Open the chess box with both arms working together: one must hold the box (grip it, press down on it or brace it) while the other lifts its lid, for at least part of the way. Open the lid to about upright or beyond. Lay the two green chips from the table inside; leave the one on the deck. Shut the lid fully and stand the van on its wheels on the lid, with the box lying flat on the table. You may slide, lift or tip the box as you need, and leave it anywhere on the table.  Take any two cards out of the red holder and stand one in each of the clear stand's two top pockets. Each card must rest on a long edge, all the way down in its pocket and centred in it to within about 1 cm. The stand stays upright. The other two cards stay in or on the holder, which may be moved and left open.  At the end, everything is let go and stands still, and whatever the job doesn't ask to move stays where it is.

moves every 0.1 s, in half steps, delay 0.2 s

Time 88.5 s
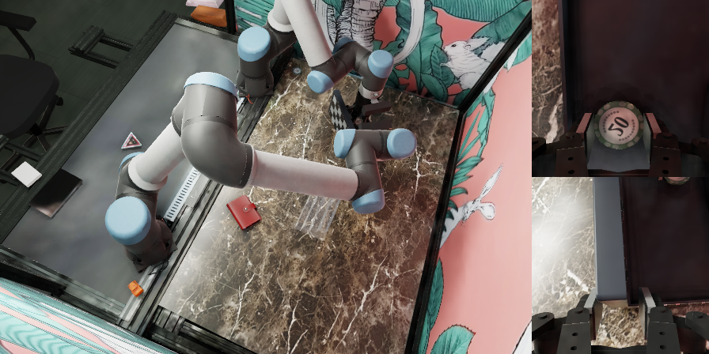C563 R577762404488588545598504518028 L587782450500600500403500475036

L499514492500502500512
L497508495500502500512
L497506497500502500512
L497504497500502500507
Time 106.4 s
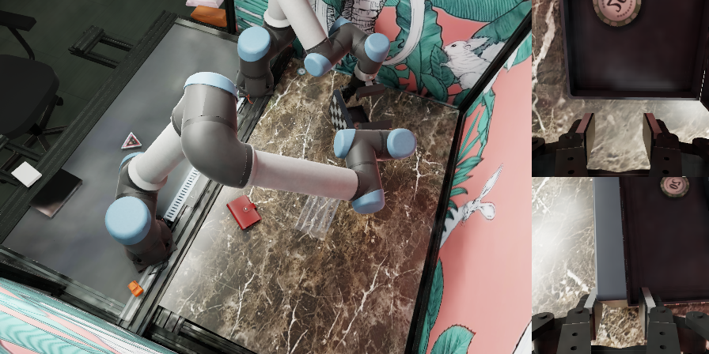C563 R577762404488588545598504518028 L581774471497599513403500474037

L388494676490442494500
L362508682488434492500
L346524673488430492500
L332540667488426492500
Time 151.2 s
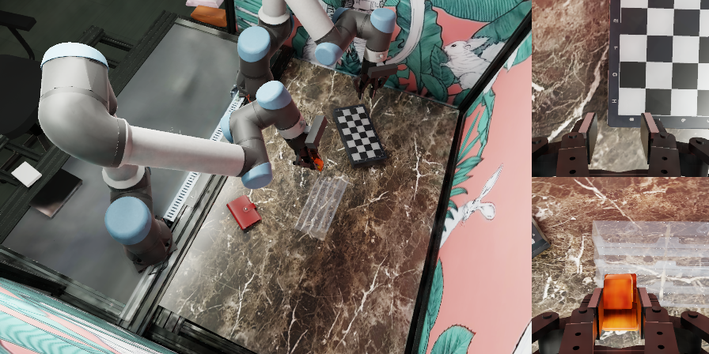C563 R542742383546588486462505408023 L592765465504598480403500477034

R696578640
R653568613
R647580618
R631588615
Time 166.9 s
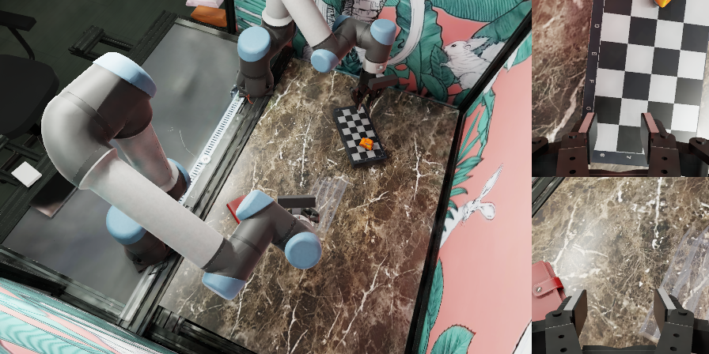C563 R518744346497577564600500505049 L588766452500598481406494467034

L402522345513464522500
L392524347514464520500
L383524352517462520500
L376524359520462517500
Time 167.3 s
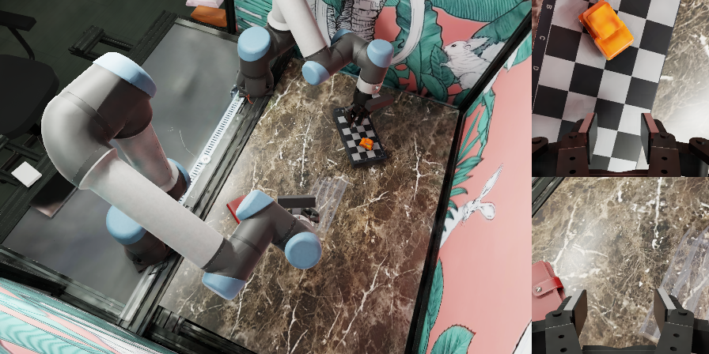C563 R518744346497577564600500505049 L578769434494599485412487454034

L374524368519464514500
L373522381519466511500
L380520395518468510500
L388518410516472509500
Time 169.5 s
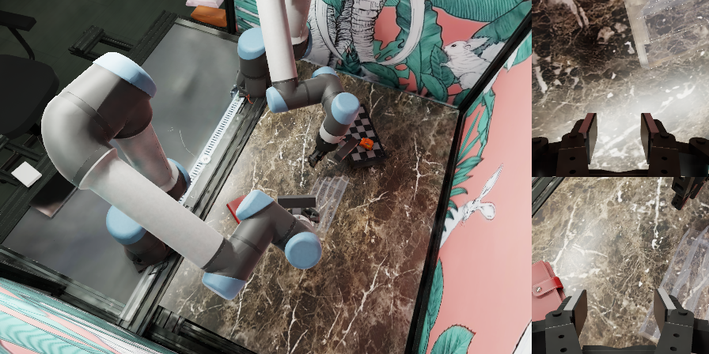C563 R518744346497577564600500505049 L544775401485599499434489426034

L467498458505470497500
L458498450507464495500
L449498442507458495500
L442498436508454494500
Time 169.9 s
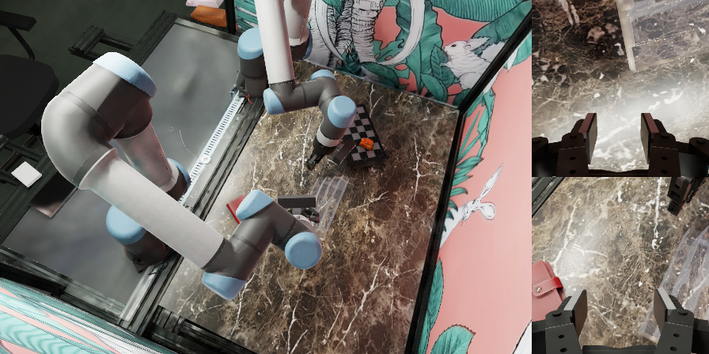C563 R518744346497577564600500505049 L541774398486599499441491420034

L433498431508450494500
L426500427508446494500
L420500425509442492500
L413500424509440492500
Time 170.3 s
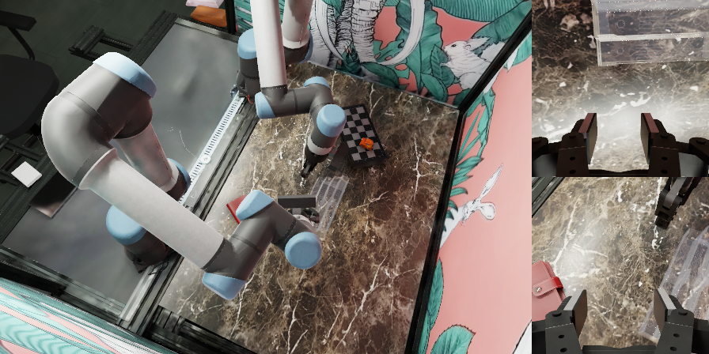C563 R518744346497577564600500505049 L534774391488599500456495410034

L406498423509438492500
L401498424507436492500
L397498426505436491500
L392500429505436491500
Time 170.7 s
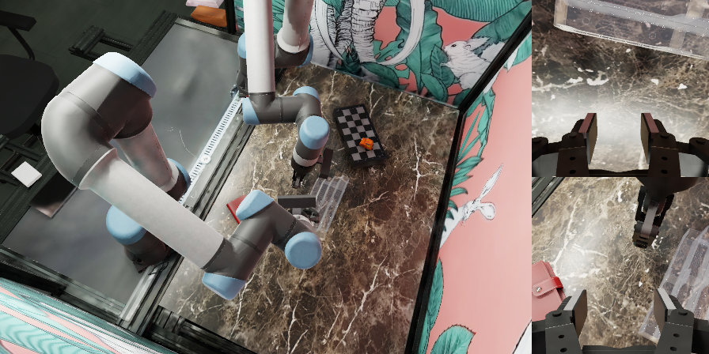C563 R518744346497577564600500505049 L524774381491600501479499402034

L391500434504436493500
L390500438502438491500
L391500442501440493500
L394500447501442493500
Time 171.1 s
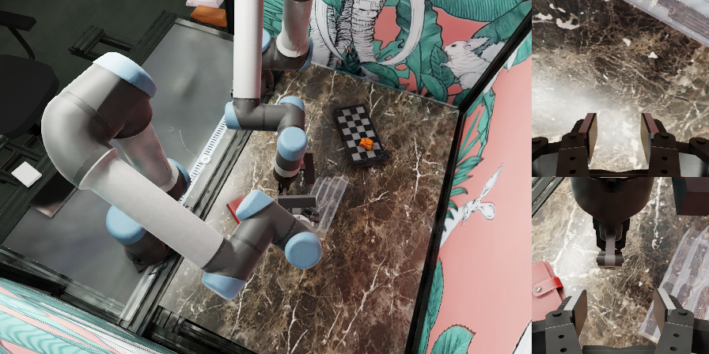C563 R518744346497577564600500505049 L512774373494600502506502400034

L399500451501446493500
L404500458500450494500
L413500463500456494500
L421500468500460494500
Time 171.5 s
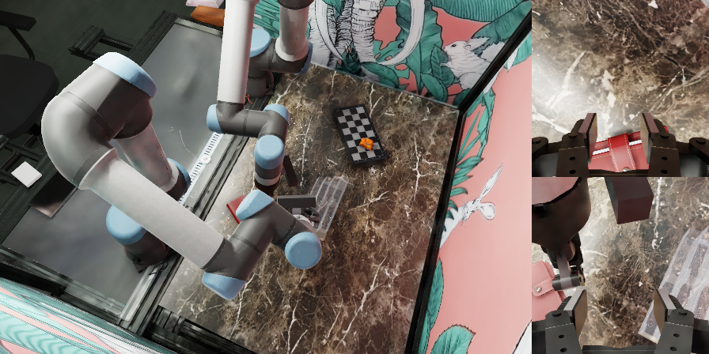C563 R518744346497577564600500505049 L499774366497600501530502405034

L433500476498466496500
L446500482500474497500
L461500487498480499500
L475500492498488499500
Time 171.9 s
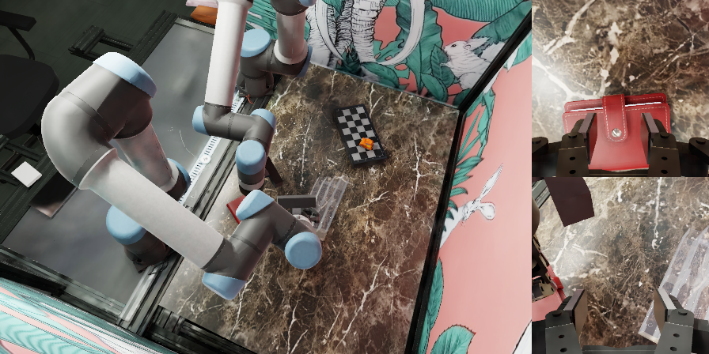C563 R518744346497577564600500505049 L489774362499600500546501411034

L486500495500494500500
L494500498
hold
hold
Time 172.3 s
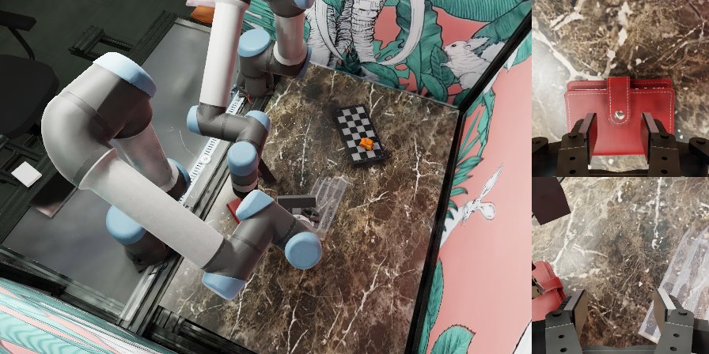C563 R518744346497577564600500505049 L485774361500600500552500414034

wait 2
L498512499
L498524499500498500500
L498534499
L498542499500496500500
L500538500
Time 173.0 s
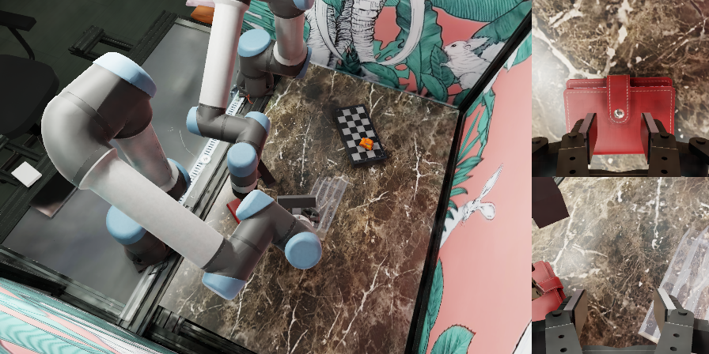C563 R518744346497577564600500505049 L485775360500600500552500414034

L499532502
L500526503
L500522503
L502518504500498500490
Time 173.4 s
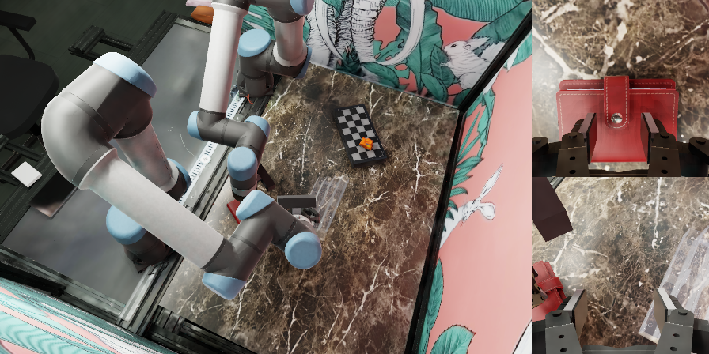C563 R518744346497577564600500505049 L485779360500600500553500415034

L502512504500500500490
L500508506500500500490
L500506506
L500504506
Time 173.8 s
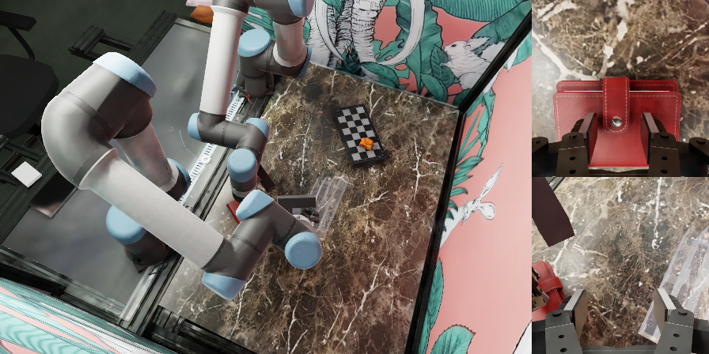C563 R518744346497577564600500505049 L485781360500600500553500415030

L502504504
L500504503
hold
hold
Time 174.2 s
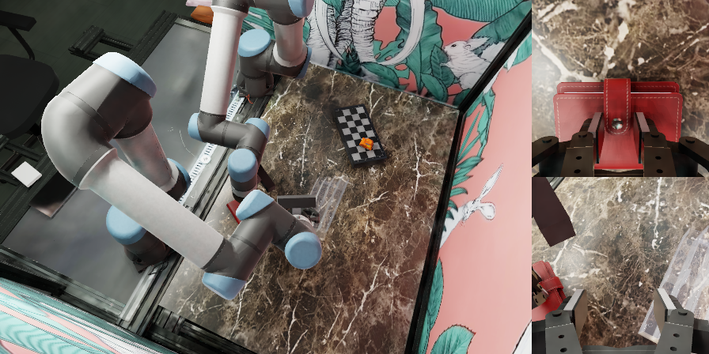C563 R518744346497577564600500505049 L485781360500600500553500415024

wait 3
L500500500500500500481
L500500500500500500481
L500498500500500500481
hold
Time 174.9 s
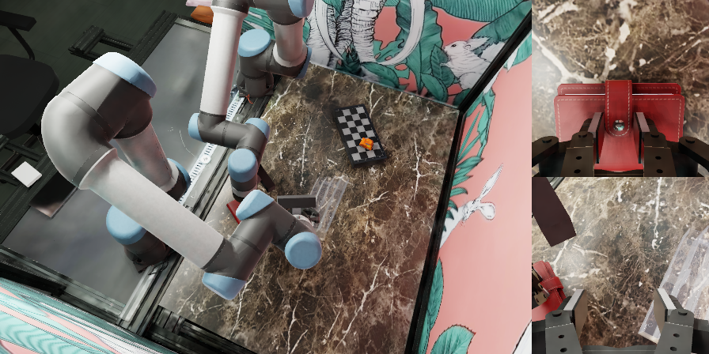C563 R518744346497577564600500505049 L485782360500600500553500415024

L500498500500500500485
L500500500500500500485
L500500500500500500485
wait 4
L511498502500486500490
L520498504500474500490
L526498507500466500490
L533498508500462500490
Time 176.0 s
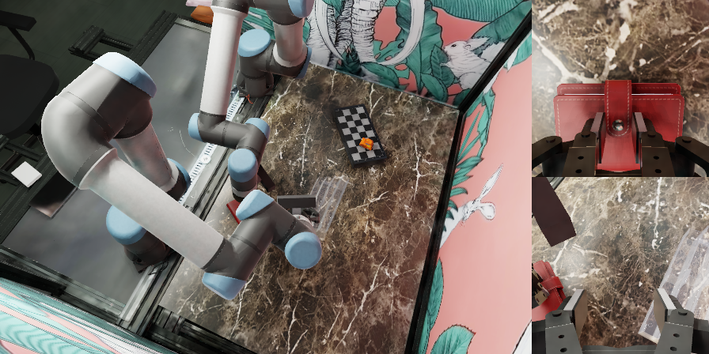C563 R518744346497577564600500505049 L485782360500600500554500416020

L536498510500460500490
L537498509500462500490
L535498509500464500490
L535498509500466500490
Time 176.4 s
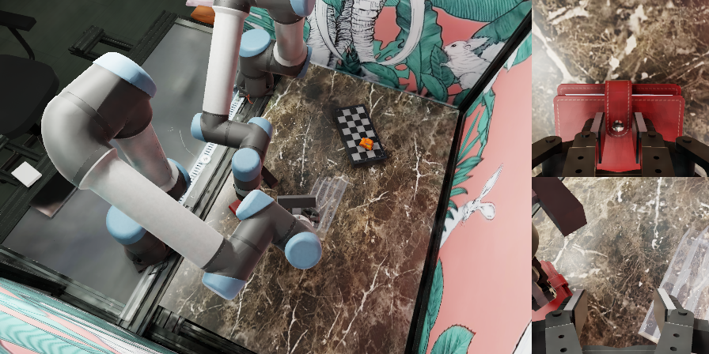C563 R518744346497577564600500505049 L488782361499600500566501425020

L532496509501470498490
L530496508500472497490
L529496507500474497490
L526496507498476499490
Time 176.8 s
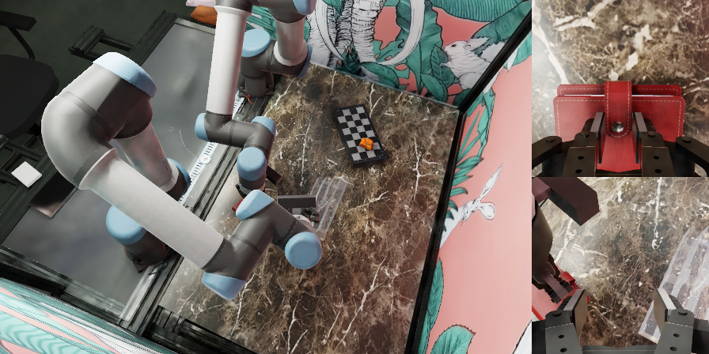C563 R518744346497577564600500505049 L491782362499600500575501434020

L524496505500478500490
L520496504500482500490
L520496504500484500490
L519496503500484500490
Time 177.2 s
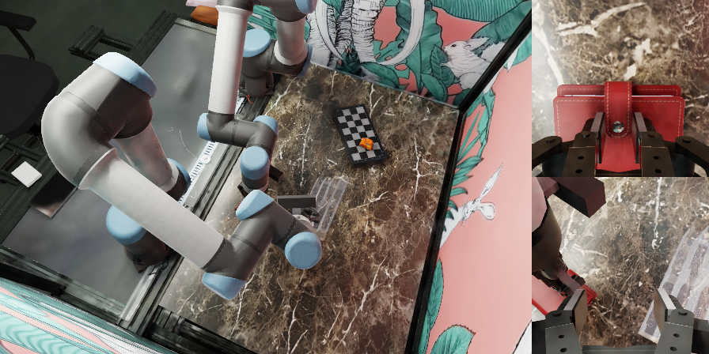C563 R518744346497577564600500505049 L493782363500600500581500442020

L517496505500486500490
L517496505498486499490
L517496505498488499490
L516496503498488499490
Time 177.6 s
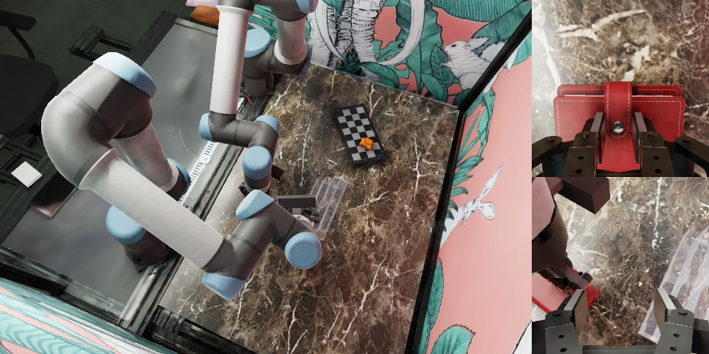C563 R518744346497577564600500505049 L495782363500600500585501447020

L516496503500488500490
L516496503500488500490
L516496503500488500490
L516496503500488500490
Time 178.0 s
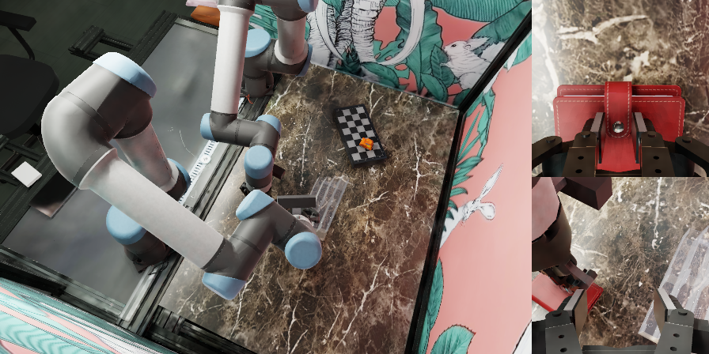C563 R518744346497577564600500505049 L496782363500600500587500450020

L516496503500488500490
L516496503500488500490
L516496503500488500490
L513496503498490499490
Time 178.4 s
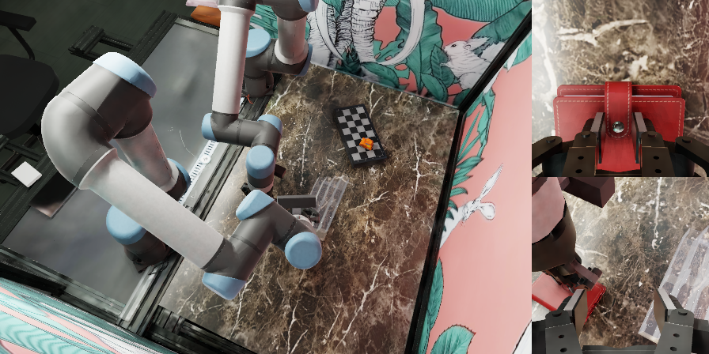C563 R518744346497577564600500505049 L497782363499600500589501454020

L513496503498494499490
L510494504
L509494502
L509496502
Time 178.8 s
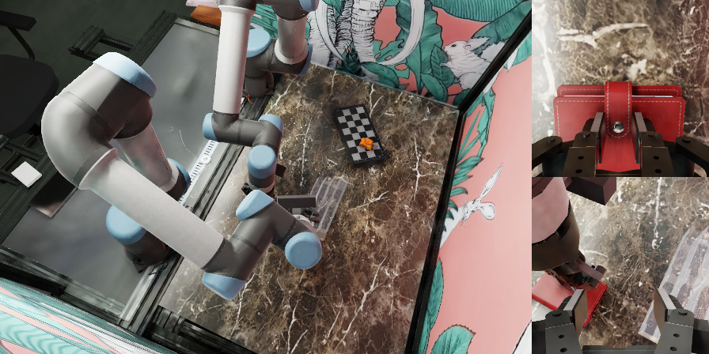C563 R518744346497577564600500505049 L497782364500600500590501457020

L507496501
L507496501
L506496500
L503496500
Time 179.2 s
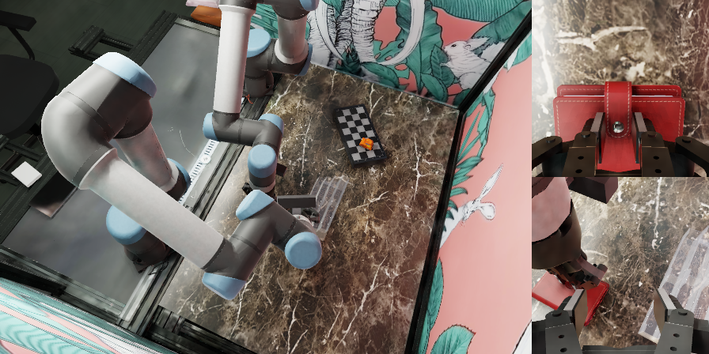C563 R518744346497577564600500505049 L498782364500600500591500458020

hold
hold
hold
hold
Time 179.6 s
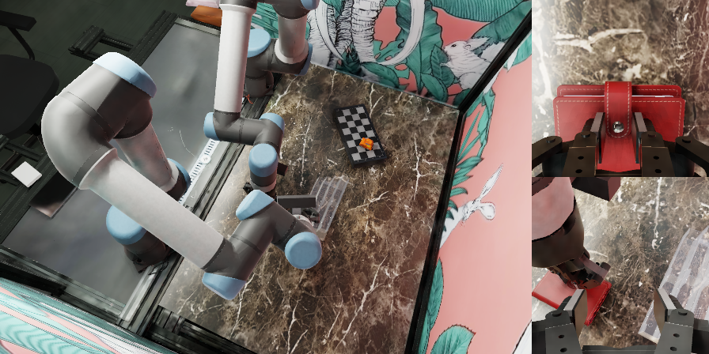C563 R518744346497577564600500505049 L499781364500600500591500458020

hold
L498502499497500503490
L498502499495500503490
L498502499489500506490
L500502500485500508490
L500500500481500510490
L502500501478500510490
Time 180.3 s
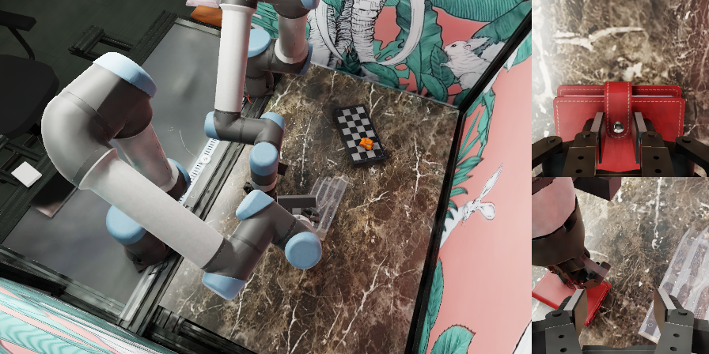C563 R518744346497577564600500505049 L499782364499600498591500458020

L502500501475500510490
L500500503474500512490
L500500503473500513490
L502500504470500513490
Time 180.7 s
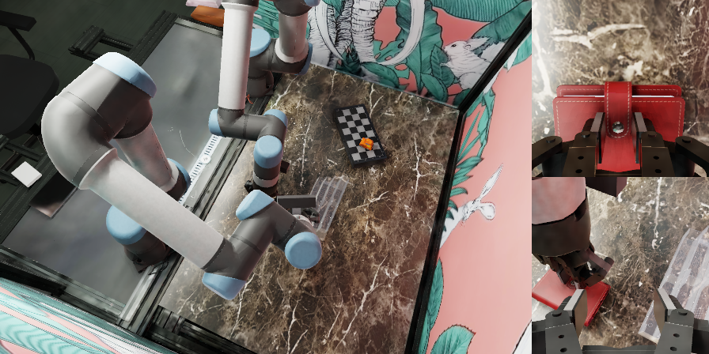C563 R518744346497577564600500505049 L499782364495599489591500458020

L502500504468500515490
L502502504466500515490
L502502504464500517490
L502504504464500517490
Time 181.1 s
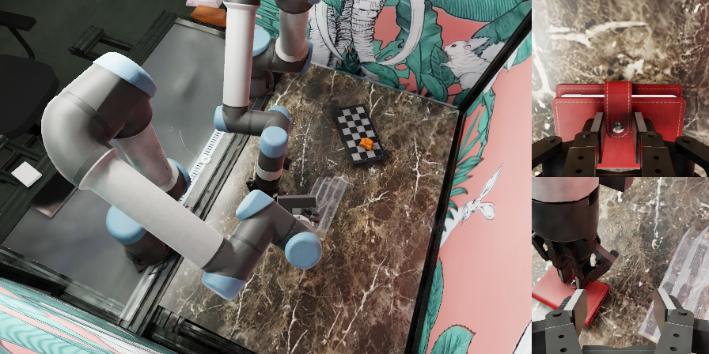C563 R518744346497577564600500505049 L499781364489597477591500458020

L503506505464500517490
L502508507464500517490
L502508507464500517490
L503508508464500517490
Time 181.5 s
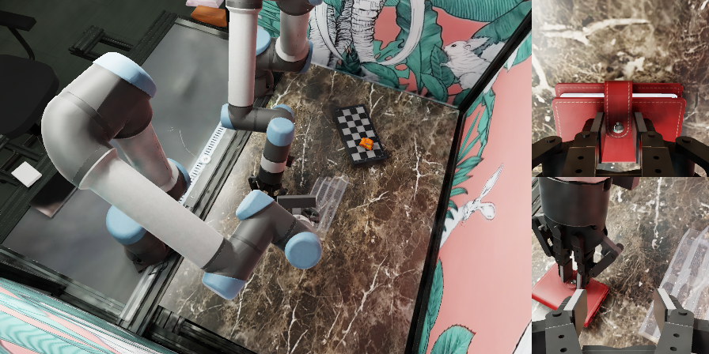C563 R518744346497577564600500505049 L499781364483591462591500458020

L503508508467500516490
L503508508468500515490
L503508508473500513490
L503508508474500512490
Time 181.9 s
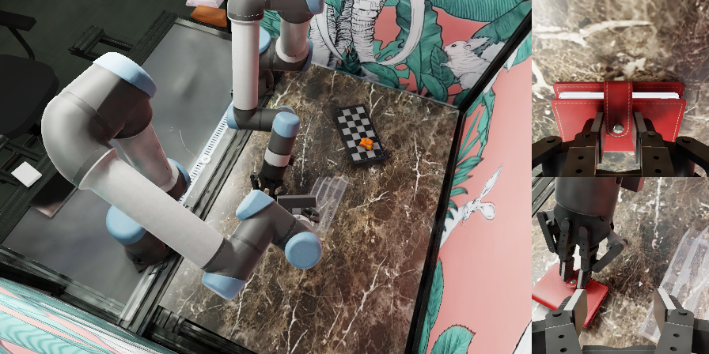C563 R518744346497577564600500505049 L499781364476582448591500458020

L503500508478500510490
L502492507482500508490
L502494507489500506490
L502496504493500505490
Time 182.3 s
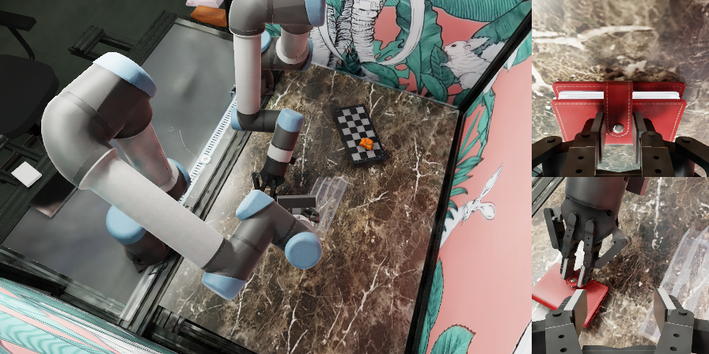C563 R518744346497577564600500505049 L499780365472574439591499458020

hold
L500504503
L500506503
L500506503
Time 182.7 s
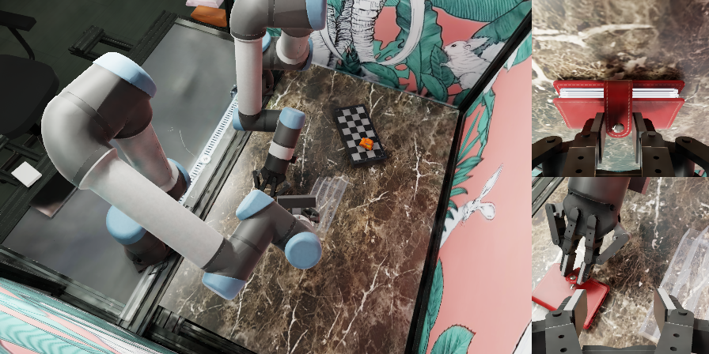C563 R518744346497577564600500505049 L499779365471571436591500458020

L502506501
L502504501
hold
hold
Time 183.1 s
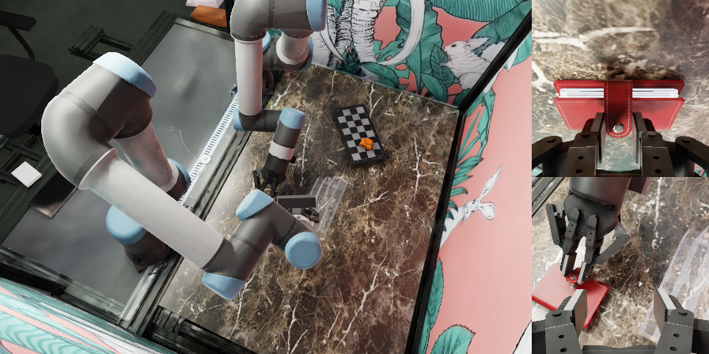C563 R518744346497577564600500505049 L499779366470571436591500458020

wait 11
L502490504488500505490
L503480508478500510490
L507478514471500512490
L507480519468500515490
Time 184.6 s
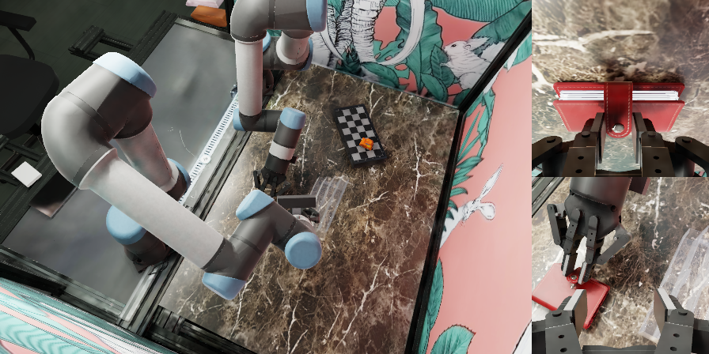C563 R518744346497577564600500505049 L500779366470570435591500458020

L508484521470500513490
L507488522473500513490
L505490518477500511490
L505494518481500510490
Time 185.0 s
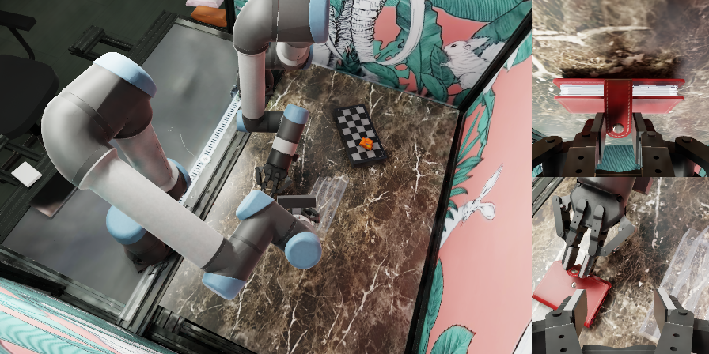C563 R518744346497577564600500505049 L500777367467559427591499459020

L505498518484500510490
L505500518485502508490
L504500517486502507490
L505502515488502508490
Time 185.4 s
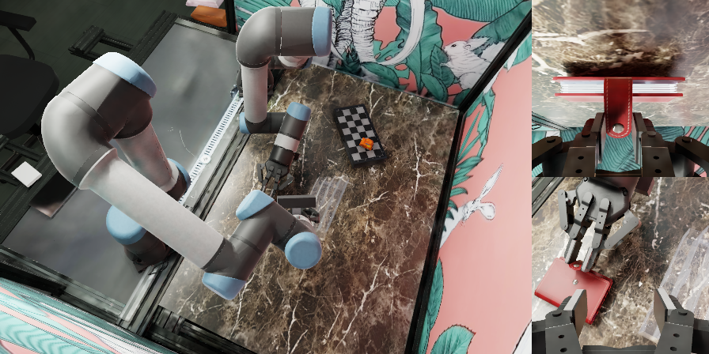C563 R518744346497577564600500505049 L501775369465551421591499459020

L504502514489500506490
L502502513489500506490
L504502511490500505490
L502502510490500505490
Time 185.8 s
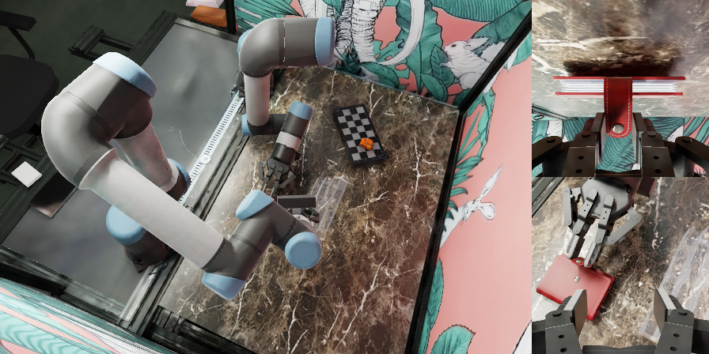C563 R518744346497577564600500505049 L502775371463546419591500458020

L502502507493500505490
L500502506495500503530
L500502503497500503530
L500502503499500502530
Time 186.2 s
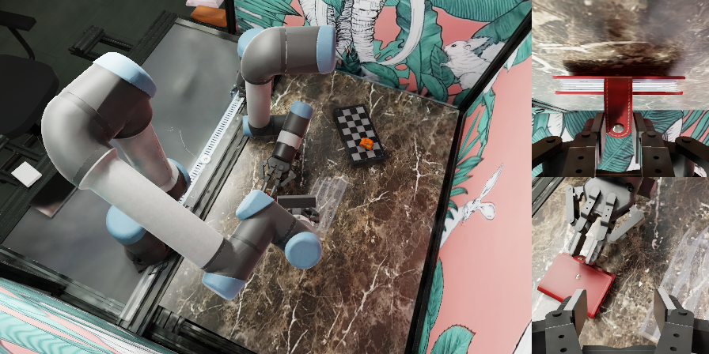C563 R518744346497577564600500505049 L502775372462542417591500458020

L499502502499500502530
L499502502500500500524
L500500500500500500508
hold
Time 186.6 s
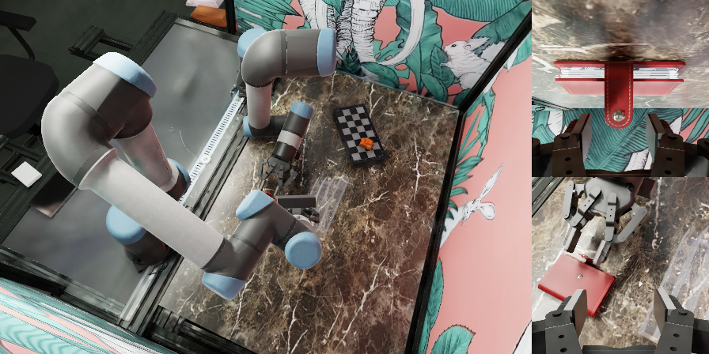C563 R518744346497577564600500505049 L502775372462541417591500458046

hold
hold
hold
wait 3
L500500500508500497500
